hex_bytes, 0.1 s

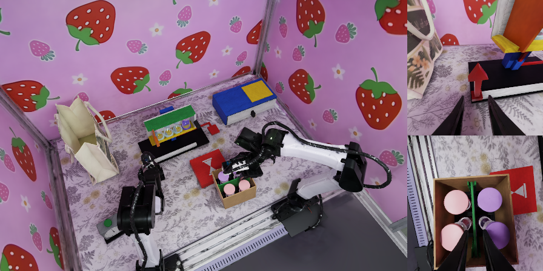R 138 955 451, -36 92 -13, -28 2 96, 24. L -243 1037 544, -30 34 89, 95 -1 32, 40. Camera 1096, 0 83 56, 100 1 0

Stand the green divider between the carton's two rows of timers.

83D8CB7E07818598614F5800800800800800800923
